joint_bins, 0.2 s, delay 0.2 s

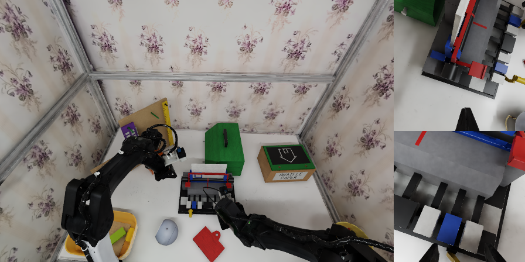R joints 50 87 37 -7 23 22, 265 -87 51, 63 14 -77, 33 -94 10, 44. L joints -12 106 89 -62 32 51, 359 137 147, 3 -54 -84, -92 -35 19, 0. Camera -55 17 851, 69 4 -72, 5 -100 -1

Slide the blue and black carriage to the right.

128 129 128 129 129 128 124 125 133 115 150 125 124 0
